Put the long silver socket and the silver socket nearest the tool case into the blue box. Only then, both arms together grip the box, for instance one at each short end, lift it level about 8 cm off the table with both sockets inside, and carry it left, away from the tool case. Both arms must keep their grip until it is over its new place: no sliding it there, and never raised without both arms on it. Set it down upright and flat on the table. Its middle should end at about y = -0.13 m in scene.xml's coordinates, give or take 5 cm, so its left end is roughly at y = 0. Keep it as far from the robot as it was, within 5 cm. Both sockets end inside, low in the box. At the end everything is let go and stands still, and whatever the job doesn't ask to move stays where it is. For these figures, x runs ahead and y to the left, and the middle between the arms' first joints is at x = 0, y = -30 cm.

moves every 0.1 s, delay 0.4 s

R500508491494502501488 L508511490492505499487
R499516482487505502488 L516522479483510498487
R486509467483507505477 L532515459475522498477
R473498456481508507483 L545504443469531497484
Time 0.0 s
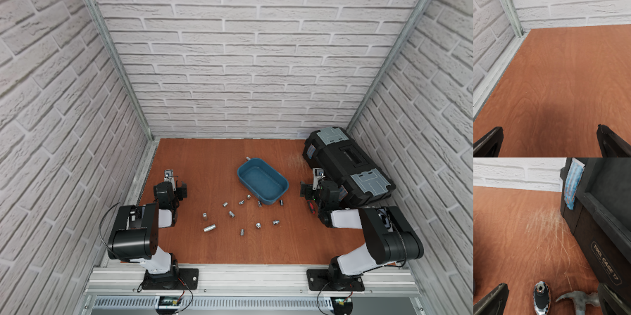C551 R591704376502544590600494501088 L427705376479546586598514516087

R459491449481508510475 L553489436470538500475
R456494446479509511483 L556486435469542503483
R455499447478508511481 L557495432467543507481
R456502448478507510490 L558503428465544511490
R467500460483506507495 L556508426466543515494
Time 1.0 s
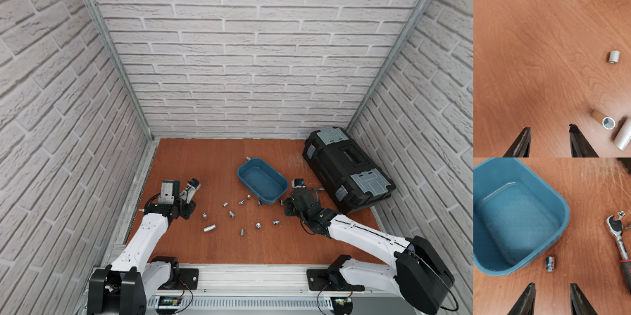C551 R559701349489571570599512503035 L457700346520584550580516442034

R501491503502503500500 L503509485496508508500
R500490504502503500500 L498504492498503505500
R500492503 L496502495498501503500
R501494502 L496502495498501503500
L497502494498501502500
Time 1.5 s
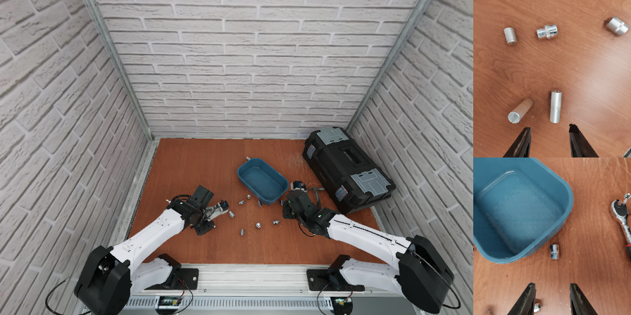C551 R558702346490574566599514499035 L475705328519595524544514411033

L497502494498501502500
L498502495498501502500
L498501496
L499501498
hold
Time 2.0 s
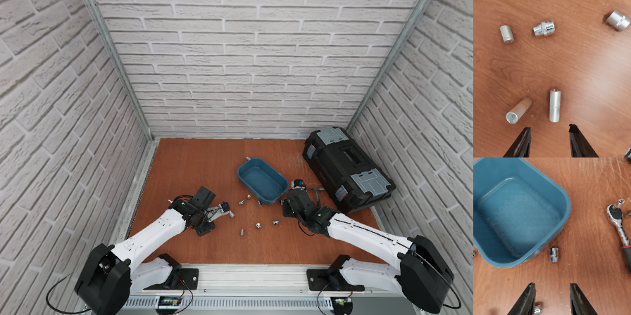C551 R558700347492573567599514497035 L475706328517596524542515411033

hold
hold
R495500505502499502500 L503501505501500499500
R492500509503499503500 L506503509503500498500
R492510513503499503500 L507513509503500498500
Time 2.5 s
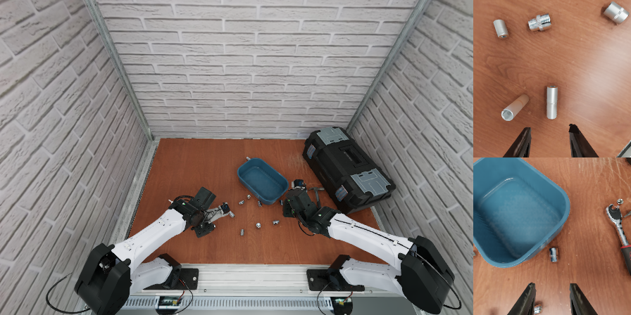C551 R559700347492573568599514497035 L474706327516596522542514410033

R493522515502498502500 L506522508504500497500
R495533515 L503528504502499498500
R499540513 L502527503501499499500
R500541511 L503518506502499498500
R499539510499497500500 L504513507503499498500
R499533507 L503509506503499498500
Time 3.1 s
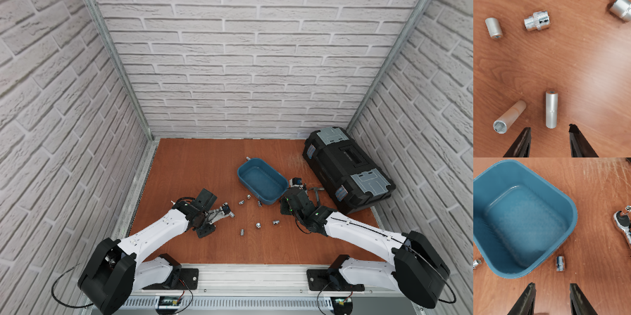C551 R556700350490570570599517497035 L475710327516596522541514410033

R499527505499497500500 L502508504
R500522502 L502505503
R501521500498498499500 L501502503
R502519497498498499500 L502501503
R503517495497498498500 L501501502
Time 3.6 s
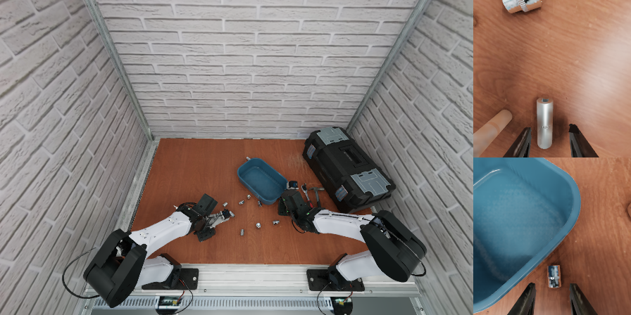C551 R557715355492572569599515496035 L474719326515597521541513410033

R504514494497498499500 L501501502
R504514494497498499500
R504514494497498498500
R504514493496498498500
R504513493496498498500
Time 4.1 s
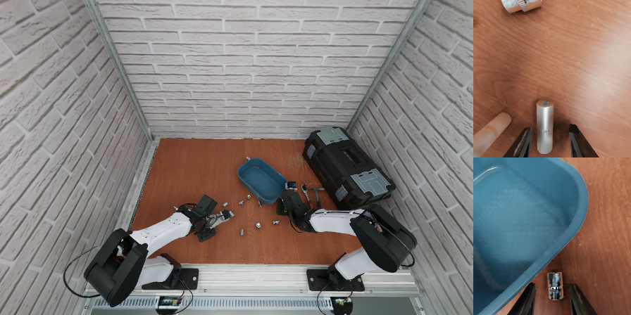C551 R556717356491571570599516497035 L474720327515596522541514410033

R502507496
R501504498
hold
hold
hold
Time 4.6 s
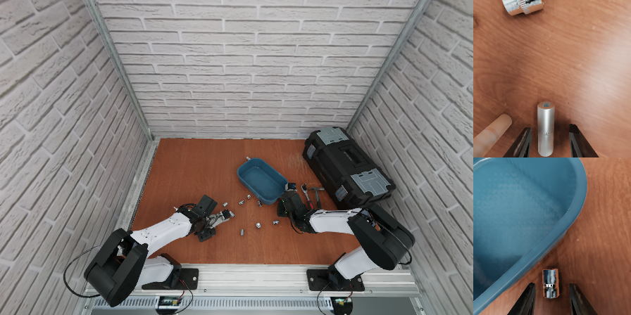C551 R557720356491573568599515497035 L475720327516596523541515410033

hold
R500505500500500500466 L500504499499500500466
R500510500500500500466 L500508499499500500466
R501509499500500500486 L499508499499500500486
R503510496498500499486 L498508497498500501486
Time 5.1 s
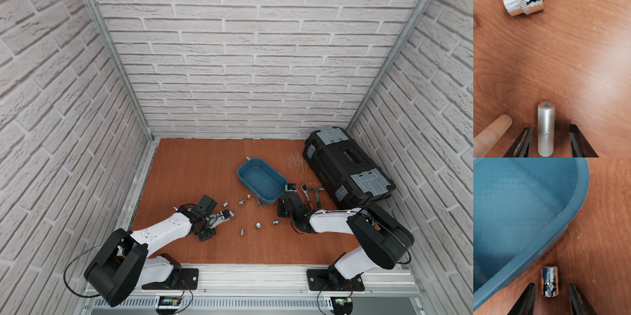C551 R557721355491573567599515498035 L475720327516596523541515410033

R504506493497500498486 L497504496498500501486
R504501493496500497490 L497499495
R507502488494500496490 L494497490495500503490
R511502484491500494490 L490494484492500504490
R512485478491501493490 L493474487493500503490
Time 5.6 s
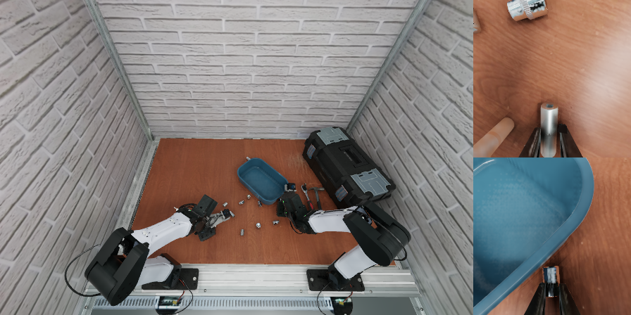C551 R556721357489571570599517498015 L475720328517596524542516410015

R512469474491502493490 L497454492494499502490
R506447475496502496490 L517435516498497496490
R501433479500503500490 L532426535500495492490
R502444483499508501490 L544443547498493491490
R507462486496514501490 L550463551495493490490
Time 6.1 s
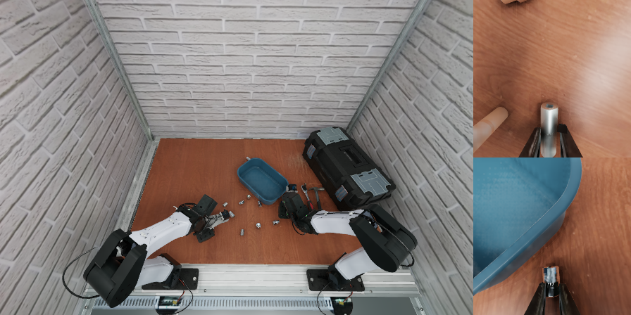C551 R559721354491574566599513498015 L473720325513597520541512410015

R510485498487526500490 L551484550492492491490
R511496509481536500490 L552491550492492490490
R508498524478544503490 L553491551493492489490
R507497530477549506490 L554490552494492489490
R508493534482548509490 L555490552494491489490
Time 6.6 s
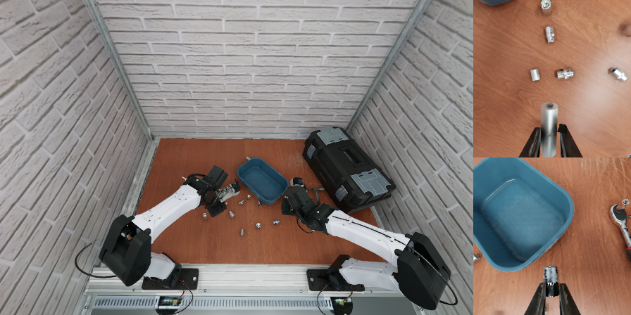C551 R557699348492575565599516493015 L488697344519596522549510413015

R504491534485544510490 L554491552494491489490
R504496520489531508490 L553493550493491489490
R504500509491521505490 L552494548493491490490
R506502496493512502490 L547493543495493491490
R505500492495507500490 L542493538496495491490
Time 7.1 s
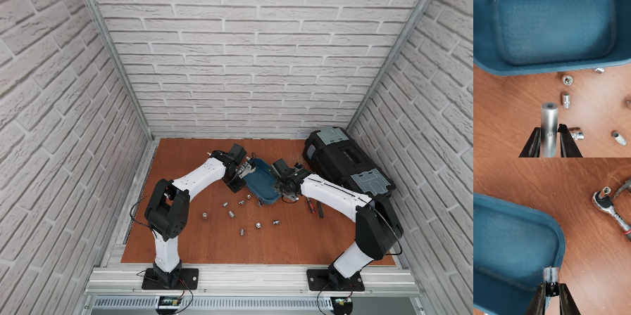C551 R555698364514589543581515444015 L508697368526595518559499420015

R503497494497505499490 L528494521497498494490
R502495496498504499490 L517495508497499496490
R502495497499503499490 L506497496496500498490
R502495497 L505496494497501498490
R502496497 L505496496498502498490
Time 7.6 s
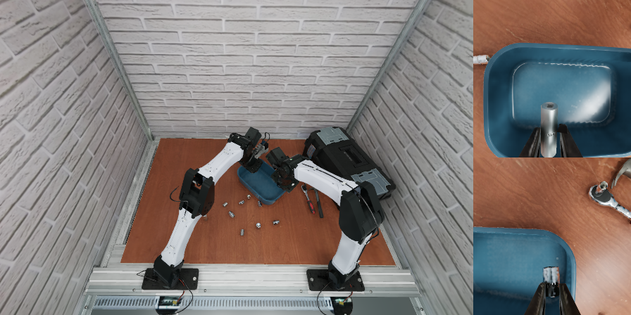C551 R555699369516593534567515427015 L527696391535592520567491426015

R501497498 L505496497499502497490
R501497499 L506496498499502497490
R501498500 L506496498499502497490
L505496499
L504497499
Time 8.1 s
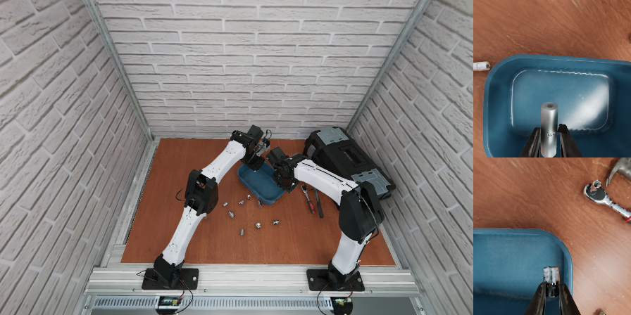C551 R556698369517593532565514425015 L529696392535592519568489428015

L502500499
hold
hold
hold
hold
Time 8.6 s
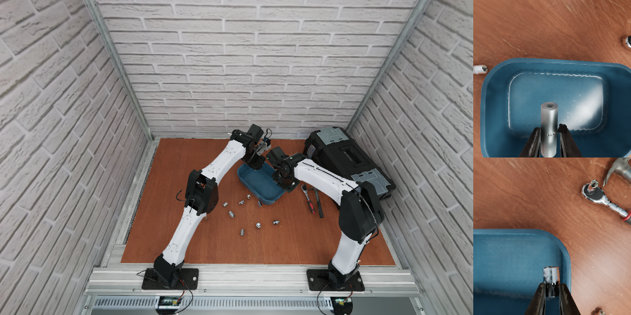C551 R556698368517593531564514425015 L530695392537591518567486427015

hold
hold
hold
L503503502503500499490
L506505504505499498490
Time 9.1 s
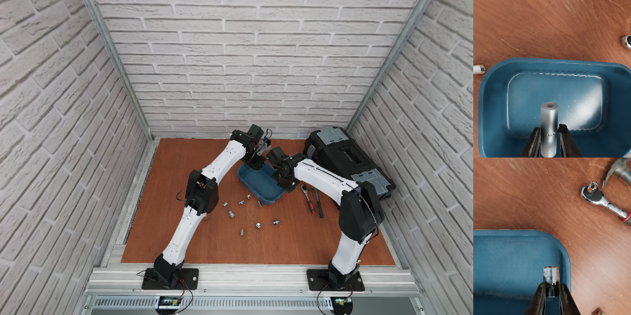C551 R556698368518593532564514425015 L530695392538591517567486427015

L505521503504499498490
L504523504506499497490
L502519506506499497490
L501513508507499496490
L503500511509498495490
L502498510508498496490
L502491509507498496490
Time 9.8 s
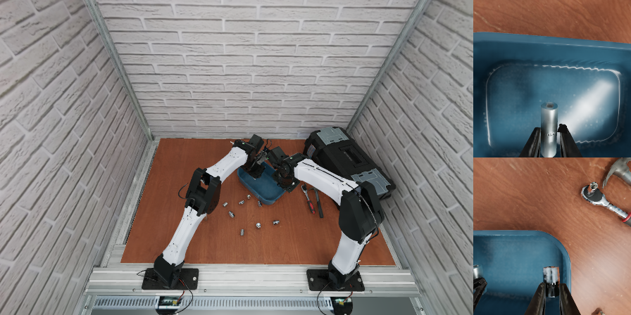C551 R556697369518593532564514425015 L530711389534593512567485427015

L501490508506499497490
L499490506505499498514
L498490504504498499514
L498490503503498499513
L498488504503498499500
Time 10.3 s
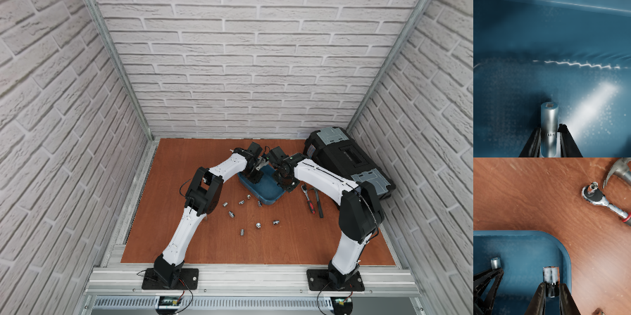C551 R556697369518593532564514425015 L530719389536592514566485427015

L497486502502499500500
L495485499501499501500
R496500504 L494469498
R492500508 L493453497500499501500
R481507522501500501490 L490429513505500496500
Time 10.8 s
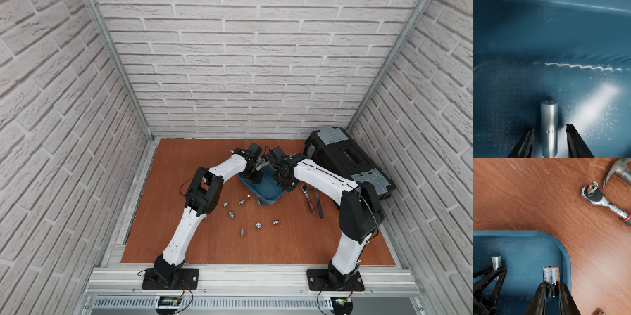C551 R556697369518593532564514425015 L531720389537592514566485427028

R472517534503500502490 L488410529510500491500
R477537525 L478414545514499487512
R487551512499500500490 L464427556515497485512
R496547501498500499490 L464456546511497489510
R499543498497500498490 L473476533509498493500
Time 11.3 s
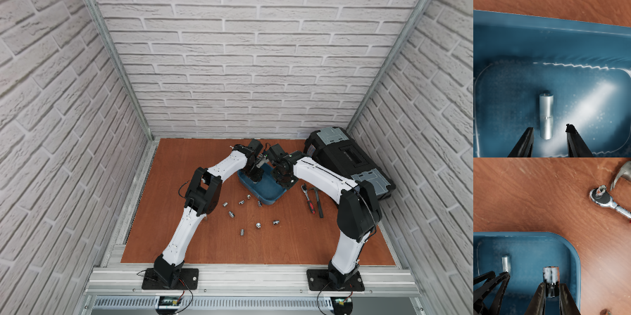C551 R554696371516593534564516425015 L530715389535593513566485427028

R499534498 L491498518507501495500
R499528498 L505514509507503496500
R500522497 L506530502504503497500
R500519497 L504533501504502498500
R500516497497500498515 L504520503506502497500
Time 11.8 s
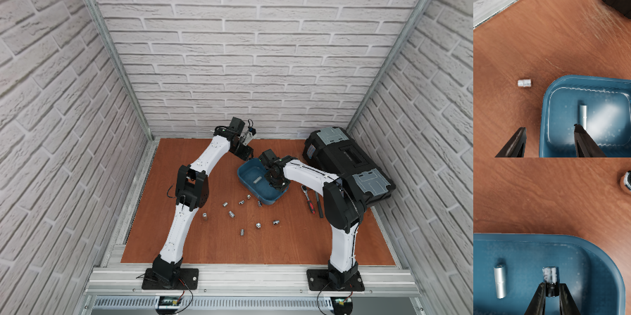C551 R550709376516593534565515425015 L518693408546584529570486430043

R500515497497500498515 L504511504506502497500
R501514496496500498514 L504498505506502497500
R500513496497500498500 L505491505506502497500
R502511494496500497500 L504489504505502497500
R503508492495500497500 L503489502504501498500
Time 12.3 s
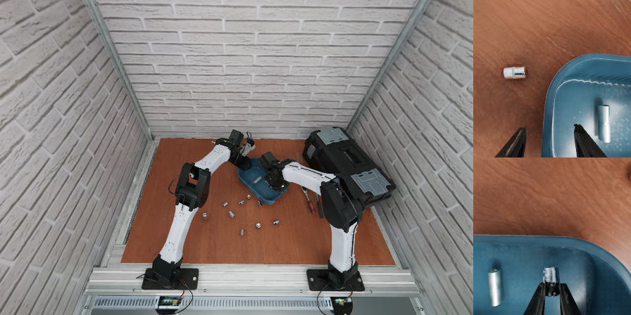C551 R550713377516593534565517426022 L517712407546585526569484429043

R505488490495500497500 L502489501503501498500
R506469489494500497500 L502489501503501498500
R505447495500502497500 L502488501503501498500
R503430500506503498500 L502488501503501498500
R510436485510503496515 L502487502503501498500
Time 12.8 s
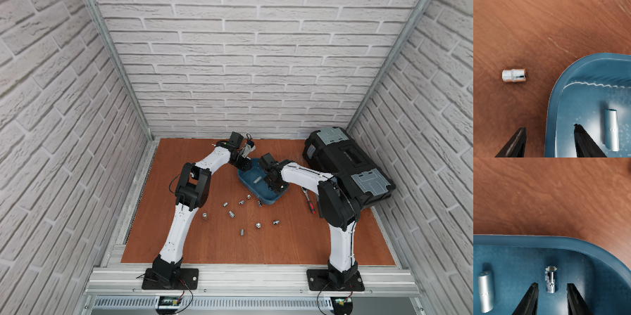C551 R550715375518593532565513425029 L518713408547584528569485429043

R517447469513503494515 L502489502502501499500
R518470463510502494508 L501494501
R516489468507501495500
R508510486505502498500
R503525498505502500500
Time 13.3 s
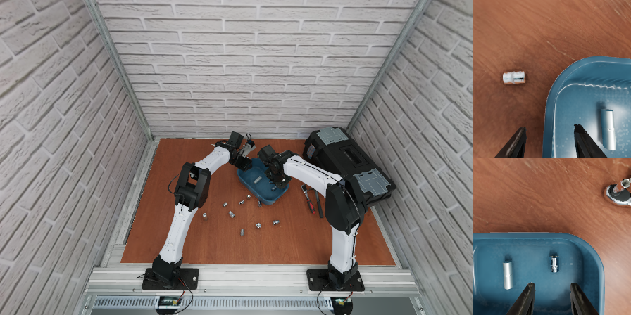C551 R550701376521592533564513425036 L518712408548583529568486428043

R501533502504502501500
R501538502503501501500
R501534500501501500500 L500502500
R502528499500500499500 L499504499
R501514501 L500504499
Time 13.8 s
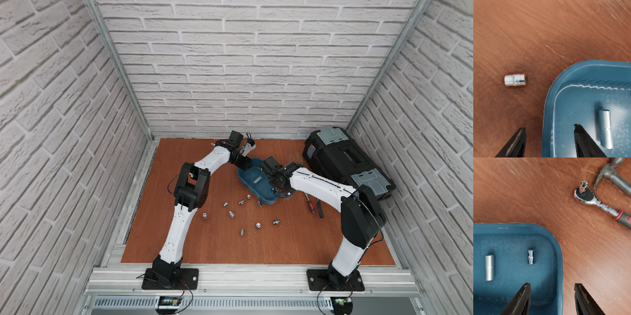C551 R555700364526588540565514426043 L519710408549582530567486427043

R500506501 L500504499
R501503501 L500504499
R502503500 L500504500
R502503498 L500504500
R503503498 L500503500
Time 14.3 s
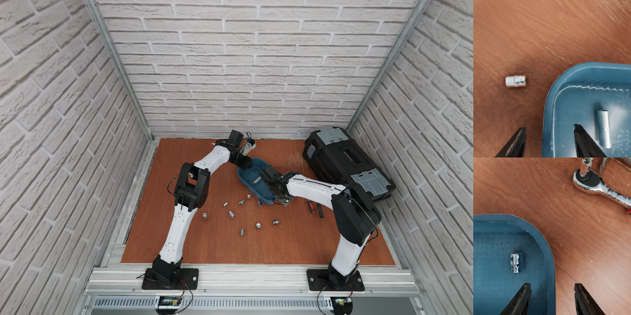C551 R556711363527588540565514425043 L519709408549582530567486427043

R503503498 L500503500
R502503498 L500503500
R501502499 L500503500
L500503500
L500503500
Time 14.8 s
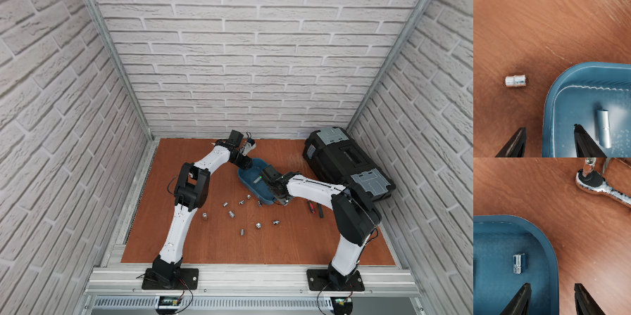C551 R556711364526587541565515426043 L519710408549582530567486427043

L500503500
L500503500
L499503500
L499503500
R499500500499501500479 L499503501500500500479
R499500500499501500479 L500503501500500500479
R499499500500501500466 L500503501500500500466
R498497501500500501477 L500502502500500500477
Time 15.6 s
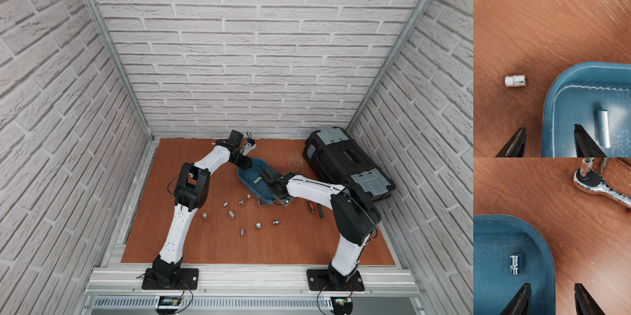C551 R556712363527587541565514425044 L519710408549582530567486427043

R498496502501500501493 L500500502501500500492
R498496501501500501495 L500500502501500500493
R498496501500500501495 L499500502501500500493
R498496501500500501495 L499500502501500500493
R499495499500500500495 L499500500500500500493
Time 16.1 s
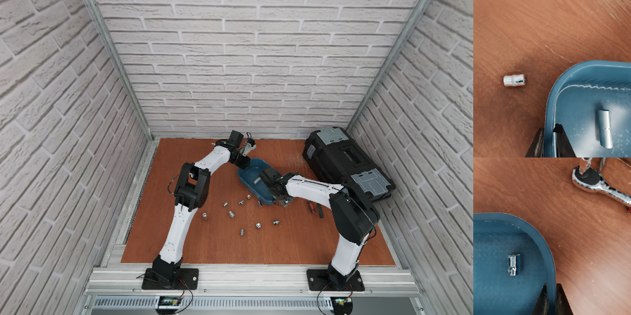C551 R556713363528587540565513425006 L519710408549582529567486427007

R500495498499500500495 L497499499499500501493
R502484496498500499495 L496488496498499502493
R504472494497500498495 L495477494496499503493
R503456495 L495459495497499502493
R503444496499500499495 L496446495
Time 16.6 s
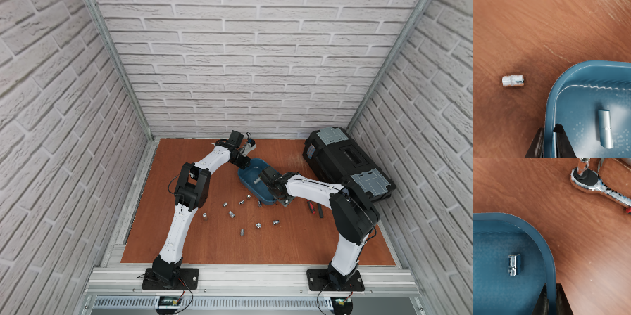C551 R556712363528588539565512425006 L519710408549582529567485427007

R498447499501498501495 L493445499501498500493
R493454502502496502495 L491449504504497499493
R479472504501491502495 L472469501503493499493
R465482507501487502495 L454478498503489499493
R448490512500482502495 L431484494502484500493
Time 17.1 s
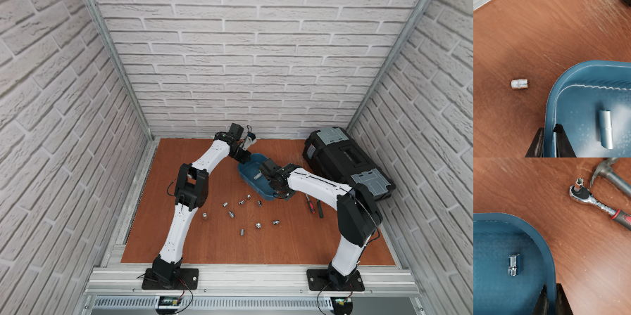C551 R556699364530588538564511424006 L519698409549582528567485427007

R438494518501479503495 L417484495503481502493
R435495521501478502495 L414485495504480502493
R436496521501478502495 L415486493504480502493
R437496520500478501495 L417487491503480501493
R437497519500478501495 L418487490503481502493
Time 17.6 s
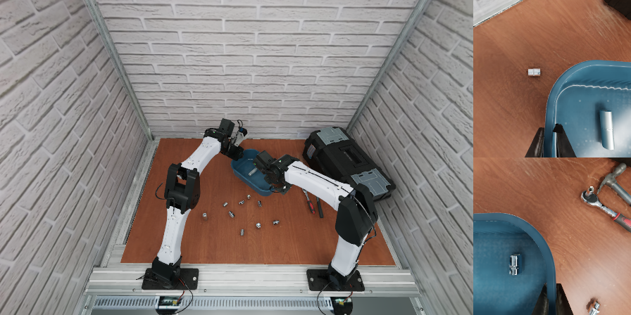C551 R550691364528588539570510429006 L510692407549582531571483432007

R439497518500478500495 L421488488503481502493
R439498517499479500495 L422488487503481502493
R446497517501483503495 L436489489503484502493
R453497518503487505495 L451489493504488502493
R470508513504492505495 L472500497505492502493
